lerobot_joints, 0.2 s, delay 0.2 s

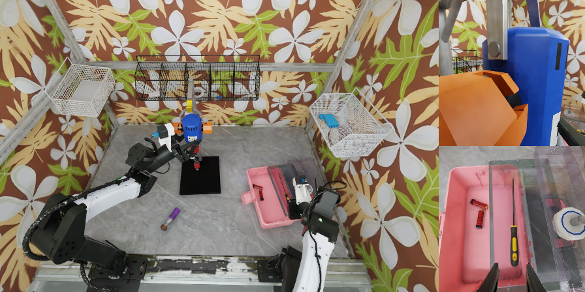R joints -28 38 35 -48 -23 -25, 211 -343 139, 67 6 -74, 9 -100 0, 28. L joints -27 84 48 56 30 -9, 350 30 352, 50 -82 29, -85 -52 -1, 62. Camera -127 -66 871, 64 1 -77, 2 -100 0
{"right_j1.pos": -28.2, "right_j2.pos": 38.0, "right_j3.pos": 34.9, "right_j4.pos": -48.3, "right_j5.pos": -22.6, "right_j6.pos": -25.4, "right_grip.pos": 30, "left_j1.pos": -27.3, "left_j2.pos": 84.5, "left_j3.pos": 48.4, "left_j4.pos": 55.9, "left_j5.pos": 29.9, "left_j6.pos": -8.9, "left_grip.pos": 66}

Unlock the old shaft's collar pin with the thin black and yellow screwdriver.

{"right_j1.pos": -24.9, "right_j2.pos": 43.8, "right_j3.pos": 27.7, "right_j4.pos": -30.0, "right_j5.pos": -20.5, "right_j6.pos": -22.8, "right_grip.pos": 31, "left_j1.pos": -27.3, "left_j2.pos": 84.5, "left_j3.pos": 48.4, "left_j4.pos": 55.9, "left_j5.pos": 29.9, "left_j6.pos": -8.9, "left_grip.pos": 53}
